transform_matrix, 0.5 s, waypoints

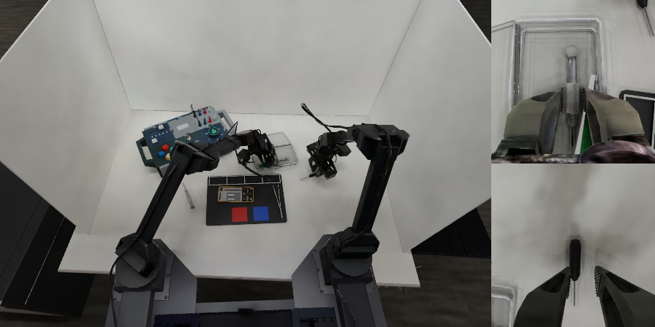R 359 -299 32, -1 -1 -100, -94 -34 1, 21. L 437 -148 21, 7 -50 -86, -99 -13 -1, 22. Camera -193 10 961, 55 -3 -84, -5 -100 0
right matrix: 0.341 -0.940 -0.009 0.359 -0.940 -0.341 -0.007 -0.299 0.003 0.011 -1.000 0.032; gripper: 0.021
left matrix: 0.109 -0.991 0.072 0.437 -0.855 -0.131 -0.503 -0.148 0.508 -0.007 -0.862 0.021; gripper: 0.022

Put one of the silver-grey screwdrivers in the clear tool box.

right matrix: 0.341 -0.940 -0.008 0.359 -0.940 -0.341 -0.007 -0.299 0.004 0.010 -1.000 0.032; gripper: 0.020
left matrix: 0.130 -0.988 0.081 0.438 -0.847 -0.153 -0.509 -0.145 0.515 -0.002 -0.857 0.072; gripper: 0.021
